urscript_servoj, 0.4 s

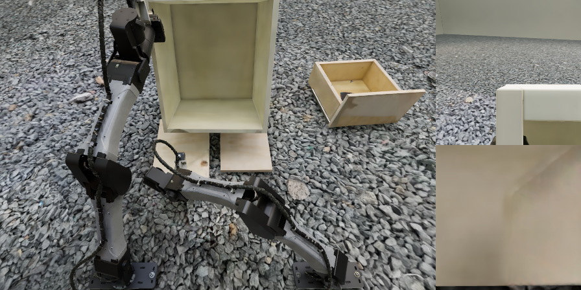R joints 65 143 120 -49 31 60, 308 148 14, 57 2 -82, 1 -100 -1, 92. L joints -13 125 142 -12 -12 1, 617 210 483, 100 -1 9, -1 -100 1, 13. Camera -84 7 828, 57 1 -82, 0 -100 -2
servoj([1.1327, 2.5000, 2.0860, -0.8537, 0.5387, 1.0416]) # right
rq_move(2) # right
servoj([-0.2206, 2.1775, 2.4748, -0.2109, -0.2101, 0.0109]) # left
rq_move(220) # left

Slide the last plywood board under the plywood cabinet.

servoj([1.0696, 2.5171, 2.0973, -0.7198, 0.6865, 0.9854]) # right
rq_move(1) # right
servoj([-0.2174, 2.1786, 2.4783, -0.2230, -0.2060, 0.0123]) # left
rq_move(255) # left
